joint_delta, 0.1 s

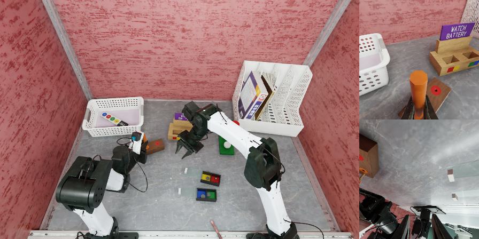R joints 38 128 120 -74 -32 77, 312 49 130, -23 47 -85, -64 -73 -23, 33. L joints -7 97 20 62 15 4, 389 215 93, 90 -37 -25, -38 -92 -1, 12. Camera -128 71 884, 64 -2 -77, 0 -100 2

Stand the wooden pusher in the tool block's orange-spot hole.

L504500509499511494488
